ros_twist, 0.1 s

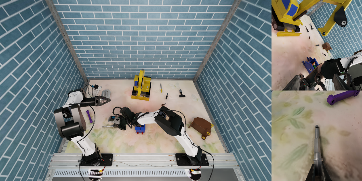R 230 219 16, -4 79 -62, 100 5 0, 12. L 328 247 217, 27 -94 -23, -49 -33 80, 58. Camera -130 62 874, 64 -1 -77, 0 -100 1

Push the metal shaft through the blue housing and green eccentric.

right_twist: {linear: {x: 0.002, y: -0.033, z: 0.055}, angular: {x: -0.05, y: 0.01, z: 0.02}}
right_gripper: {position: 0.001}
left_twist: {linear: {x: 0.006, y: 0.001, z: -0.005}, angular: {x: 0.29, y: -0.10, z: 0.26}}
left_gripper: {position: 0.092}
